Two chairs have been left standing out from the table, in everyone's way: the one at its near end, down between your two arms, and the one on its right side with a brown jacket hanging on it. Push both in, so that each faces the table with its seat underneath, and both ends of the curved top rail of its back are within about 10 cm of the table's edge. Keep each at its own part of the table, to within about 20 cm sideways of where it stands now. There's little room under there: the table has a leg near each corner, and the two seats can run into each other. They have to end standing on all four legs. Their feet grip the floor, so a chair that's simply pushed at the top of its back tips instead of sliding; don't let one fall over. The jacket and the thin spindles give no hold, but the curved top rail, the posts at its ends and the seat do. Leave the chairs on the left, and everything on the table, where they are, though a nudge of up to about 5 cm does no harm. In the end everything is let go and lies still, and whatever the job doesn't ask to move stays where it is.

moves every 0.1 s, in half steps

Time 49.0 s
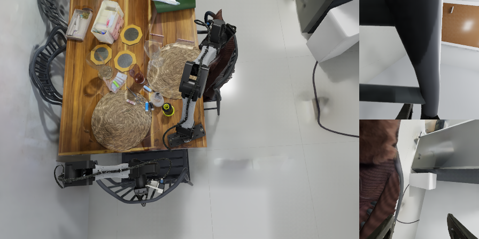C575 R538760430550556566550419531069 L423778208509525404516404476018

L523520494512490497490
L526524494516488497490
L532526496516486495490
L536526501518482495490
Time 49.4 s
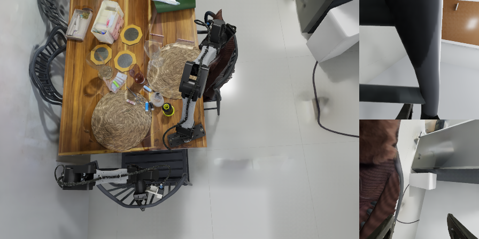C575 R538760430550556566550419531069 L422782202507529404516405473018

L540526503521482493490
L542528501521482493490
L542532503523480494490
L542536503525480492490
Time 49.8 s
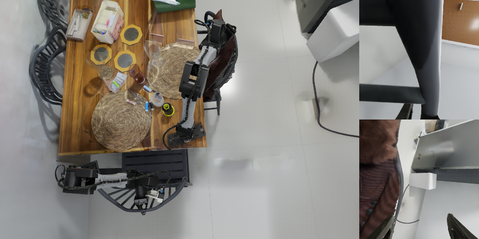C575 R538760430550556566550419531069 L422785197507531405516406470018

L542536505527480492490
L541534511527478490490
L541532517525478490490
L541530521525478490490
